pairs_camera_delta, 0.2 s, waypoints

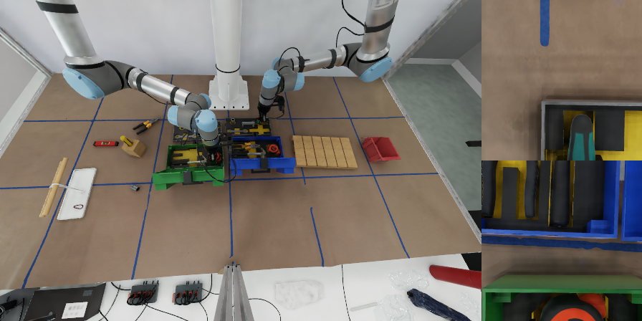R -141 -22 863, -5 41 91, 9 91 -41, 68. L 122 -241 983, -5 42 91, 6 91 -41, 31. Camera 807, 5 -42 -91

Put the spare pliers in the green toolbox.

R: position x=+1 y=-9 z=-19 rotation rx=+0.0 ry=+0.0 rz=-0.1 grip=-1 | L: position x=+3 y=-9 z=-20 rotation rx=+0.0 ry=+0.1 rz=+0.2 grip=+1
